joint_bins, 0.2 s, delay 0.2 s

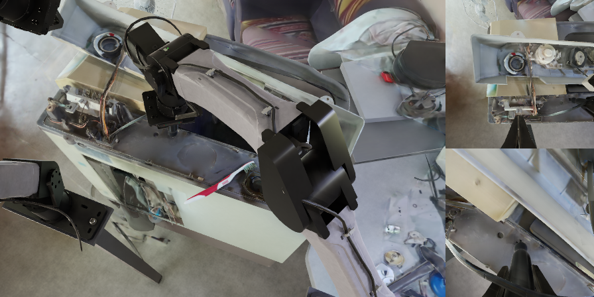R joints 63 136 123 -60 2 25, 245 160 79, 14 23 -96, 61 -79 -10, 27. L joints 17 65 74 -68 10 15, 259 363 260, 52 0 -85, 0 -100 0, 0. Camera -76 -77 705, 42 16 -89, 36 -93 0

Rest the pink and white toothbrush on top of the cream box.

128 127 126 129 128 128 106 128 128 128 128 128 128 0
